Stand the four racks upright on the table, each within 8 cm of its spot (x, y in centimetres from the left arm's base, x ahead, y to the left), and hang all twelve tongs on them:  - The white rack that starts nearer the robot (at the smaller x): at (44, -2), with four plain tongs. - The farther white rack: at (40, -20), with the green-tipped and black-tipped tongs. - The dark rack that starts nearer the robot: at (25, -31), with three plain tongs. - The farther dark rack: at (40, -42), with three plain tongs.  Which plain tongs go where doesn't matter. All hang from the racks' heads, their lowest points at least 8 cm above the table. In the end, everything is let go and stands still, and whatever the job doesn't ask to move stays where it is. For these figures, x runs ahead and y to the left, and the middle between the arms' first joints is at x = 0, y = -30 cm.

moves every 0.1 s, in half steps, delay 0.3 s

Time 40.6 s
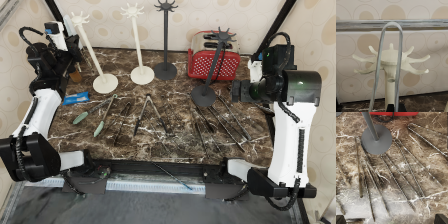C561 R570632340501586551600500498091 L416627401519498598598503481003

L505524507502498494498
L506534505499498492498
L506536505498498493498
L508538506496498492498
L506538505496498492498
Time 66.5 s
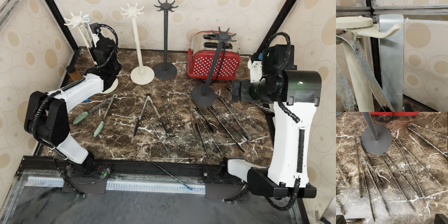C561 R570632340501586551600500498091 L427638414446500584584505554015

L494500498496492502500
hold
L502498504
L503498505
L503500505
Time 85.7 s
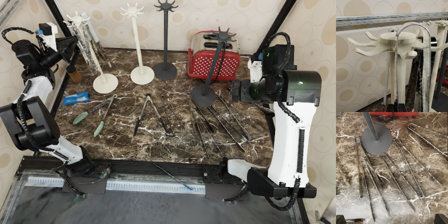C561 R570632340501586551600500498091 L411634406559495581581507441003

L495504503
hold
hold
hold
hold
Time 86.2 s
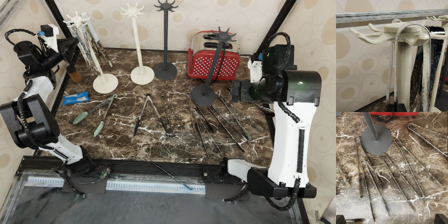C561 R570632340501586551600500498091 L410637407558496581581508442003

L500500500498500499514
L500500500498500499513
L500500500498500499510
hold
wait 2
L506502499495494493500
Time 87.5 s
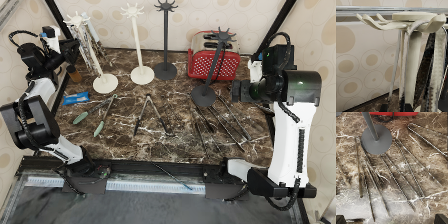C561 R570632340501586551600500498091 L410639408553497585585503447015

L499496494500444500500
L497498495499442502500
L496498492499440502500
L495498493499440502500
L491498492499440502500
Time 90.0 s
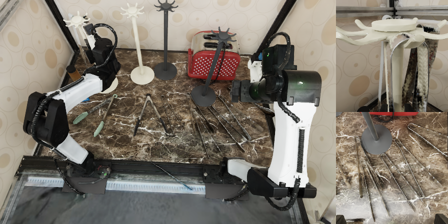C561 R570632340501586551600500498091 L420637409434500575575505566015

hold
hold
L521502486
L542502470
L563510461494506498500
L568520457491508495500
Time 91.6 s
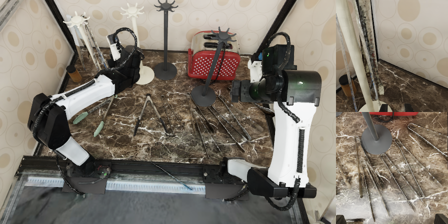C561 R570632340501586551600500498091 L447646401448518583585506552017

L549580468463506483500
L546574468465504482500
L547574464463502483500
L548574459463502483500
L545568460464500484500
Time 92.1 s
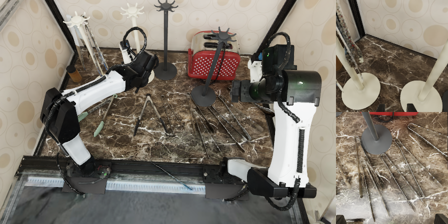C561 R570632340501586551600500498091 L458658398457537582589505545021

L544570455463500486506
L545568454460498486506
L542564454462498487500
L545564451462496487500
L545566447459496487500
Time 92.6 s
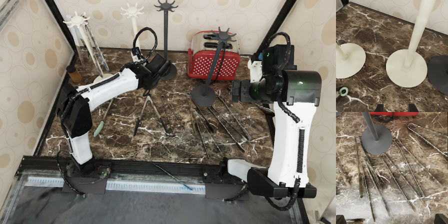C561 R570632340501586551600500498091 L473670393467558574592502540025

L543560450460494489500
L543560447460494489500
L542562444458494489500
L537556445461494491500
L538560443458492492500
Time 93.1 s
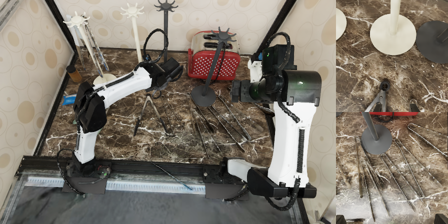C561 R570632340501586551600500498091 L487680387475575561592499538026

L538560440456492490500
L531554445459492493500
L524552448460492496500
L517544450464492497500
L511540455466492498500
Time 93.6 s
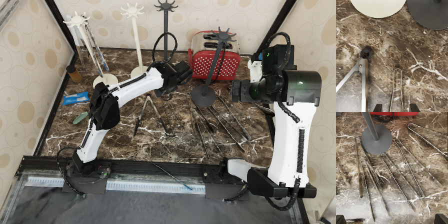C561 R570632340501586551600500498091 L499689381484588545592497539026

L504536457469494501500
L500530462473494501500
L492522468481494505500
L488520470481494505500
L489520476482494506500
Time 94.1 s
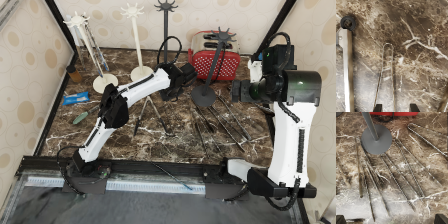C561 R570632340501586551600500498091 L507695376490595531591496541026

L489524476481494505500
L489526476479494506500
L486526476479494506500
L484520479482494506500
L478516480485494509500
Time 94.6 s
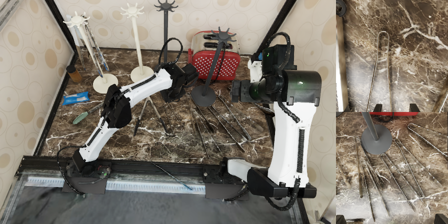C561 R570632340501586551600500498091 L510697374493597524591496541026

L475512483488494508500
L476510486490494510500
L474510487490494510500
L474510487490494510500
L477510487491494508500
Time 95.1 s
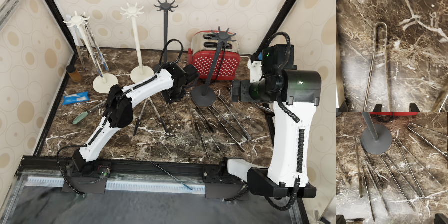C561 R570632340501586551600500498091 L511699373495598519591497541026

L483506492495496506500
L488504496
L491504498
L494504501
L494502501
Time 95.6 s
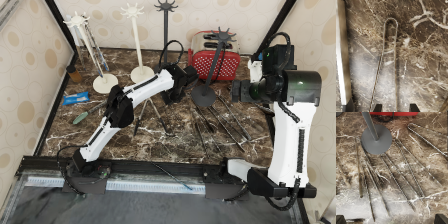C561 R570632340501586551600500498091 L509700371491598516590501543026

L496500502
hold
hold
L500496503
L502496501
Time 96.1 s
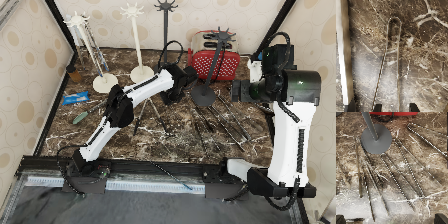C561 R570632340501586551600500498091 L509701370490598515590503544026

L502496501
L503494503
L505492504
L505492504
L506508512503498497500
L508524522504496495500
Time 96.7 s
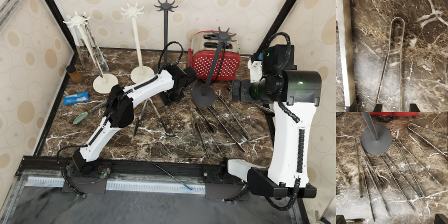C561 R570632340501586551600500498091 L508701370489598514590504544026

L507538523503496497492
L503550518501496498492
L501556511499498502495
L502558507
L504552508
L502550507
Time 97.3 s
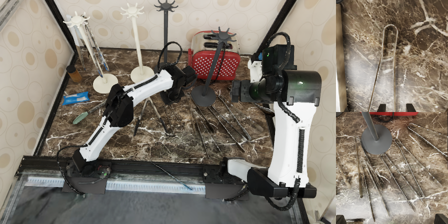C561 R570632340501586551600500498091 L509704373492598516589500545019

L498548506
L499546502
L500544497
L499542494496502505500
L499540492496502505500
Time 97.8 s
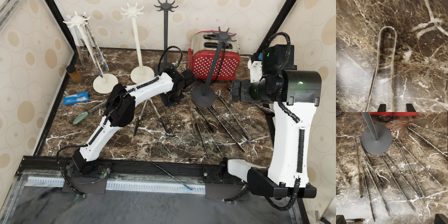C561 R570632340501586551600500498091 L509709374492598516589499546019

L501536493496502505500
L501532493496502505500
L501526493496502505500
L501526493496502505500
L501524493496502505500
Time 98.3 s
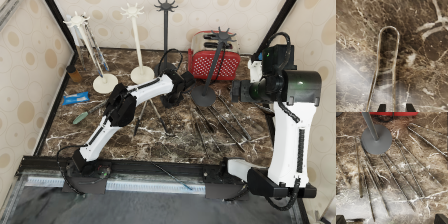C561 R570632340501586551600500498091 L509713374492598516589500546019

L499522494
L500512497
hold
hold
hold
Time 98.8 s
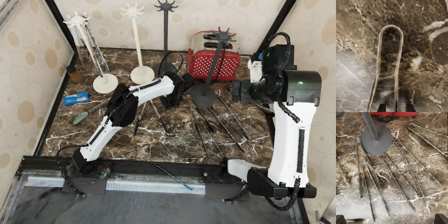C561 R570632340501586551600500498091 L508716374490598515589502546019

L501498498500500500482
L500498500500500500482
hold
hold
hold
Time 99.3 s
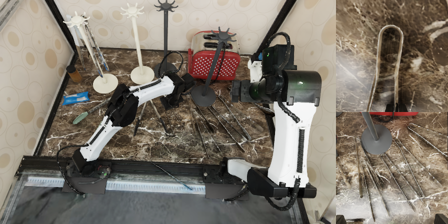C561 R570632340501586551600500498091 L508716374490598515589502546004

hold
L503476497
L503452493
L502428491
L499414489503502500499
L474400494511510499499
L449384500518516497499
L424358511529520493499
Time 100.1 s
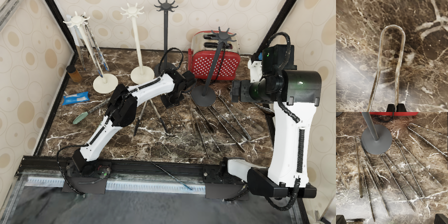C561 R570632340501586551600500498091 L509711374491598515589501546003

L422336530538524485499
L446374536535516485499
L439390541537518486499
L430404536537520489499
L407398533542524490499
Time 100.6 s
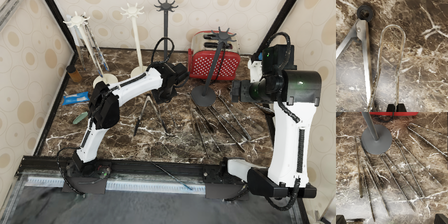C561 R570632340501586551600500498091 L498692372494597524593496537003

L395372541551524485499
L394364546559524484499
L396370542561526485499
L400384538561528488499
L403390535563528489499
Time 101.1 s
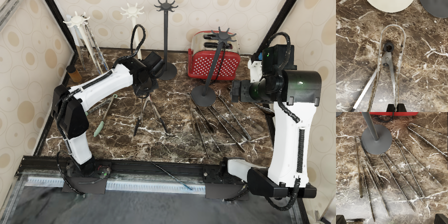C561 R570632340501586551600500498091 L479677375503591542596486525003

L412392529566528489499
L419388527567530490499
L432392524567528490499
L441396522566528491499
L462408518556526494499
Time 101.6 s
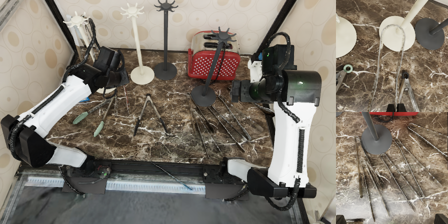C561 R570632340501586551600500498091 L454662378512574566597476509003

L466406516559526496499
L460402514562524496499
L467410509557522497499
L464400510562522499499
L464394510567524500499
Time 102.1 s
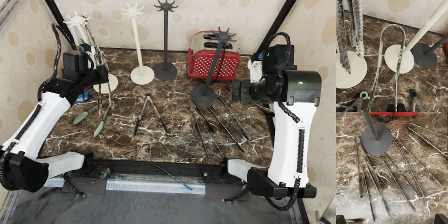C561 R570632340501586551600500498091 L438653380520555581596474495003

L471406507558522501499
L467398506563522505499
L464388507571526508499
L451384510576526510499
L450378511581528514499
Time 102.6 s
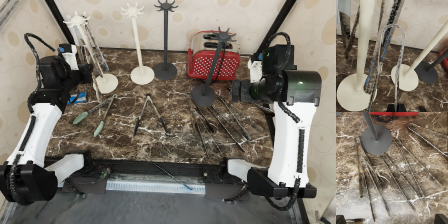C561 R570632340501586551600500498091 L426647382524537590595474485003

L472380519576532517499
L489394517569532520499
L502402510561528520499
L506408502555524518499
L508420493544518515499
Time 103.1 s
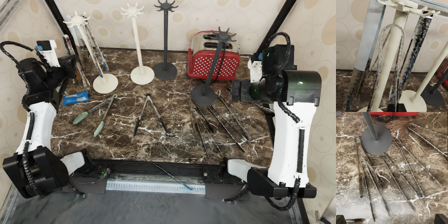C561 R570632340501586551600500498091 L411638388530510595594480473003

L508428493540514514499
L509434495536512513499
L507438498533512514499
L504440498531510512499
L503438500531510512499
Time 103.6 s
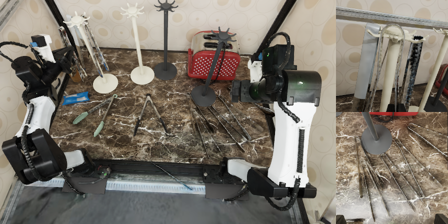C561 R570632340501586551600500498091 L410633392538496593592489462002

L503432497533508514499
L505430491531508512499
L507430485530506511499
L508434483527504511499
L508438483524504512499
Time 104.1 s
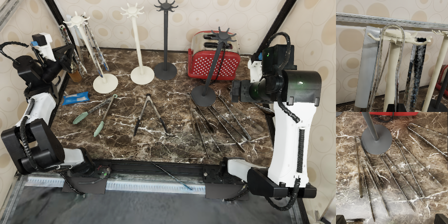C561 R570632340501586551600500498091 L409633395541492591590493458002

L507442485522504510499
L507442485522504510499
L504448485521502509499
L504462488515502507499
L503478490509500505499
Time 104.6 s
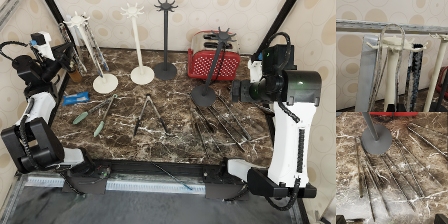C561 R570632340501586551600500498091 L409630395543488589590496456002

L503486493
L501492496
hold
hold
L499504502
